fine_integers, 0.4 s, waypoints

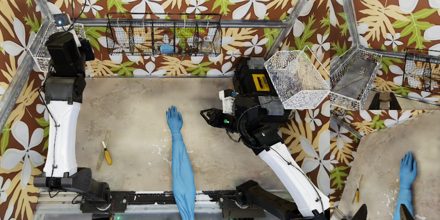R 284 -130 291, 63 58 -52, 21 -77 -61, 38. L 430 336 535, 96 25 -12, 25 -97 -1, 13. Camera -118 50 943, 54 -2 -84, -1 -100 1
28408,-12990,29141,-22657,537,-9276,3834,43040,33610,53459,-22077,-2711,-19583,1310

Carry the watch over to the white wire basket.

28409,-12990,29010,-22683,544,-9245,3950,47521,41458,61640,-16850,-2609,-23128,754
